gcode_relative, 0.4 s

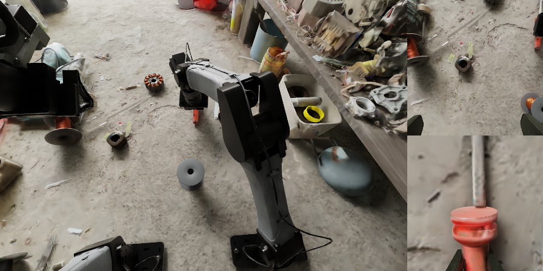R 489 -19 21, 33 -11 -94, -13 -99 7, 23. L 272 232 310, 48 -1 -88, 0 -100 1, 92. Camera 58 -2 550, 49 -6 -87, -7 -100 3

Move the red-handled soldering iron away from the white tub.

T1 G91 G1 X0.4 Y0.1 Z0.1 A0.0 B0.0 C0.0 S0.0
